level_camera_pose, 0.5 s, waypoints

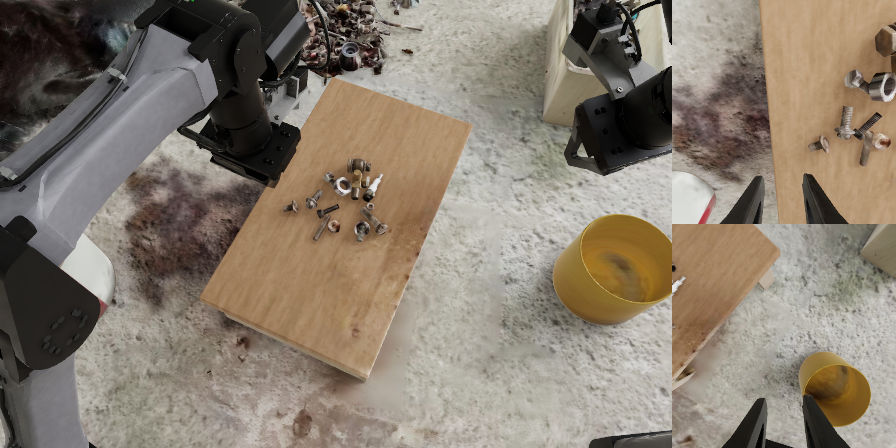R 261 447 317, -12 95 30, 94 1 34, 28. L -98 544 351, 4 100 8, 89 0 -45, 30. Camera 723, -1 89 46, 100 1 0
R565612329488595530594501534028 L476636338504600508589500455030

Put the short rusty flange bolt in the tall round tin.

R565612329488594530594502534027 L476634335506599510561504421030
